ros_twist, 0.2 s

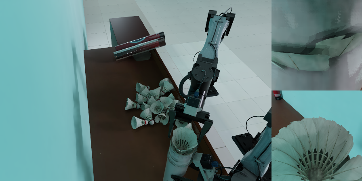R 340 223 374, 56 74 -36, 80 -60 0, 81. L 347 249 250, 75 -66 -7, -66 -75 2, 66. Camera 552 524 875, -17 -72 -68, -97 23 0

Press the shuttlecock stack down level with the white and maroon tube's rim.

right_twist: {linear: {x: 0.006, y: 0.006, z: 0.155}, angular: {x: 0.01, y: -0.01, z: 0.00}}
right_gripper: {position: 0.081}
left_twist: {linear: {x: 0.000, y: 0.000, z: 0.000}, angular: {x: 0.00, y: 0.00, z: 0.00}}
left_gripper: {position: 0.059}
